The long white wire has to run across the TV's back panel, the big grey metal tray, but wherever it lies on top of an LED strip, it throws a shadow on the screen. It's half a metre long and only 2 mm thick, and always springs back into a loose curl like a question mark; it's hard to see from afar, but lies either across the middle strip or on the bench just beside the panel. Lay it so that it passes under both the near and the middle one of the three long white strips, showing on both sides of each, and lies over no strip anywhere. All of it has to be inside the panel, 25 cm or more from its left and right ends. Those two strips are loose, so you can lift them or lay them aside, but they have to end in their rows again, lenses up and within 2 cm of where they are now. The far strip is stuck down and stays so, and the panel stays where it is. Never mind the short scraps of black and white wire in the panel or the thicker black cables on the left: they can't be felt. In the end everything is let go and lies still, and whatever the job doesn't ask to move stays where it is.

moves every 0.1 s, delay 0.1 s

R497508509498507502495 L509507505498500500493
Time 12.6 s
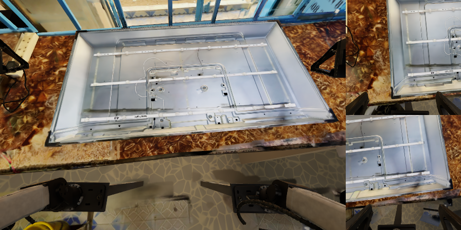C567 R587564303502589546600499498093 L409565304500589546600498502093

R494516519496513504495 L518514511496501500493
R492521525495518505491 L526522517493501500486
R493523529495520505494 L528527522492500500489
R496519526497521504500 L524525522493498501494
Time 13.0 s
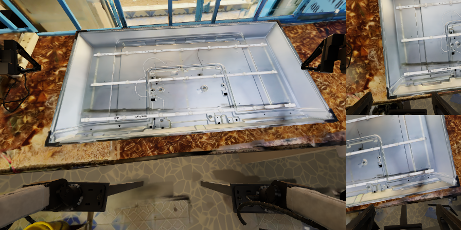C567 R585569308503591541599502488085 L415569306502591541600498498080

R497516525499521503493 L524523522494497501488
R497515525499520503493 L525522522495497501488
R496516526499520503500 L528524524495498501493
R498511520499515502500 L519516518497497501500
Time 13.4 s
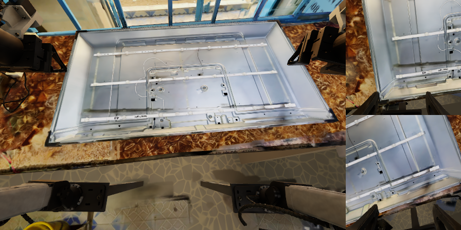C567 R582576314506594535596505471077 L425577312502595532600499496066

R498509520500515502494 L519516518497497501488
R497506522501516503494 L521515520497497501488
R495509526500518503500 L528519524496499501494
R496508520500514502500 L521513520
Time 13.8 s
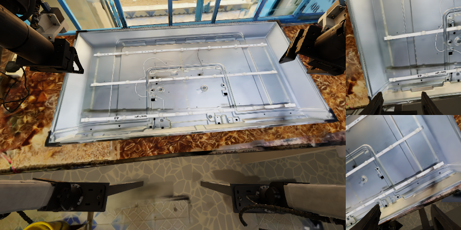C567 R581580319508595530590506457071 L432584317501597524600500496054

R496510520500514502494 L520513519498498500488
R496509520500515502494 L522512520498498500488
R495511525499517503500 L529516524496499501493
R496509519499513502500 L523514517496499501500
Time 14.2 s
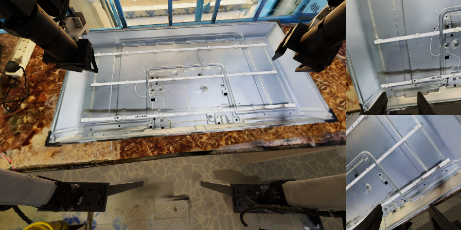C567 R579585325509596526583507445066 L440590322501598519600500495043

R496511517499514502493 L522516515495499501488
R495511517498515502493 L522516514495499501488
R494513522498517502500 L527519519494499501494
R493517523496518503494 L531527517492500501500
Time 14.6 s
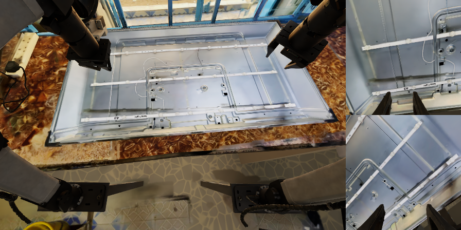C567 R578589331509597523575509434059 L448596329501599514600500494031

R494519520495518503494 L529530515490500501500
R494518518495519503500 L528530513490500501500
R492519518494519503493 L523533510491500501500
R491520519493520504493 L519537505490500501500
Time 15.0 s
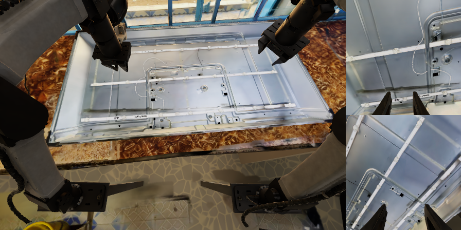C567 R576595339509598518562509422052 L457606336499600507600502492031

R492519516493518504500 L514535500491500500500
R491524515492521505500 L510534500494499499500
R489527515491523506500 L507534499497499499500
R487532518492525507500 L505525499
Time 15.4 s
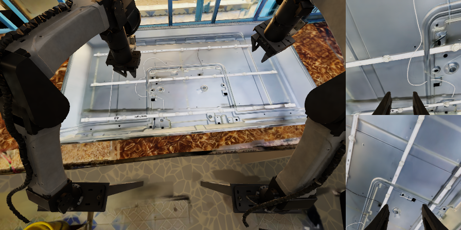C567 R574601348508599513546508412048 L460617337497600499600502492031

R486537516493525508500 L505516499
R489527505494519506500 L506506501
R492525500494517505500 L505505499
R493522501494516505500 L504505497
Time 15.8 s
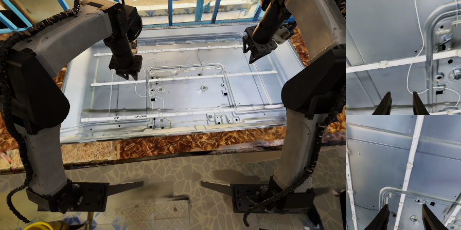C567 R571611354503600507524506403048 L460621337498600500600502492031

R493524503494515505500 L503505496
R495523501494512504500 L503505496
R497522495493508502500 L502505496
R498517494494505501500 L501504497
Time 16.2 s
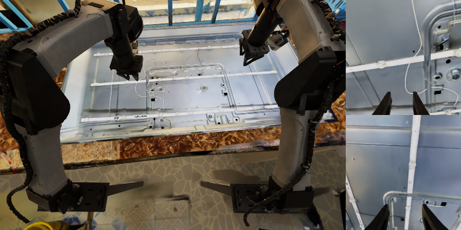C567 R569616357501600505513505401048 L461621337499600500600501492031

R499518494494503501500 L500503498
R499520494494502500500 L499502499
R499521494494501500500
R499521495494500500500
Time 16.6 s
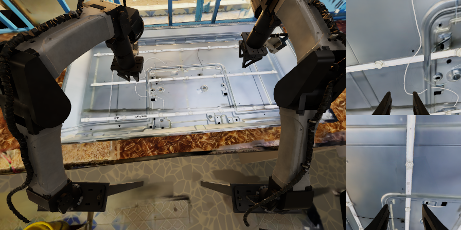C567 R569619355500600502510502401048 L461622337499600499600501492031

R500520496495500500500
R500518496495500500500
R499515496496500500500
R499511496496500500500
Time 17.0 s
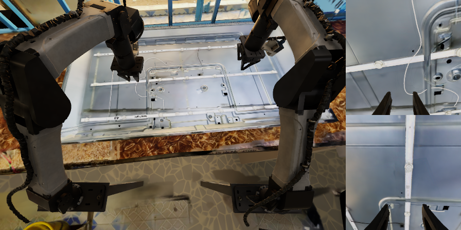C567 R569622356500600502510502401048 L461622337499600499600501492031

R499510496496500500500
R500509496496500500500
R500509496497501500500
R500506496497501500500
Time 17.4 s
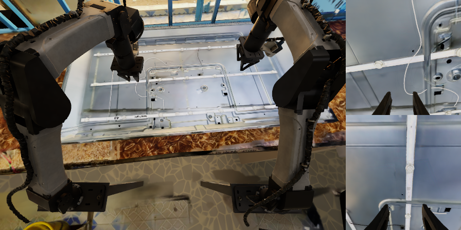C567 R569623356500600501510501401048 L461622337499600499600501492031

R500503496
R500501497
R500501498
R500501498
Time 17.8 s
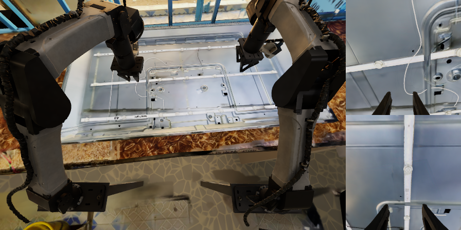C567 R569624355500600499510499400048 L461622337499600499600501492031

hold
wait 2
R499510498 L500502499
R499521496 L500504499500502500500
R499523497 L500513497
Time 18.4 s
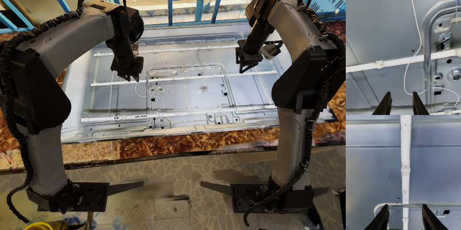C567 R569628353500600495509495401047 L461623336498600498600502492031

R498509505506499501500 L501518499
R498492513511499501500 L502516501502503499500
R498495512509499501500 L504511504503503498500
R498497511508499500500 L504509505504503498500
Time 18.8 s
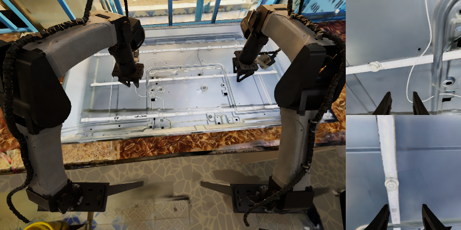C567 R569635350500600492509492401047 L460629334497600495600502492031

R498498511507499500500 L504508504504503498500
R498500509506499500500 L504507504503503498500
R498502509505499500500 L505504505504503498500
R498502509505499500500 L505502506504502498500
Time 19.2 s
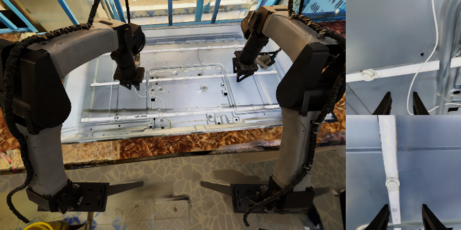C567 R569635350500600494509494401047 L460633334497600495600502491031

R498503509505499500500 L504504504503502499500
R498504508504499500500 L504504503502502499500
R498504507504499500500 L504506503503502499500
R498504507504499500500 L504507503503502499500
